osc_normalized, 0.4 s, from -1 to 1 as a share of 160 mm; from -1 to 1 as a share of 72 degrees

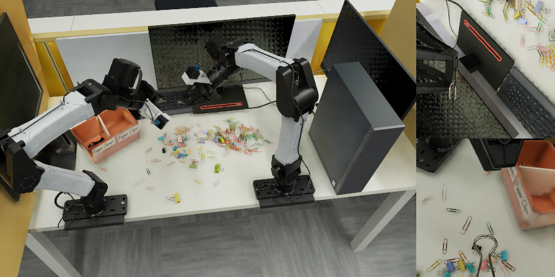R 239 -20 230, -23 80 -55, 91 37 16, 31. L 205 71 257, 46 -61 -64, -25 60 -76, 31. Camera -559 16 977, 64 -8 -76, -12 -99 0

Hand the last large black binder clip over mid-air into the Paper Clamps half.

[0.003, 0.000, -0.010, -0.008, -0.001, -0.004, 0.59, -0.022, -0.022, -0.032, 0.006, 0.004, -0.015, 0.33]
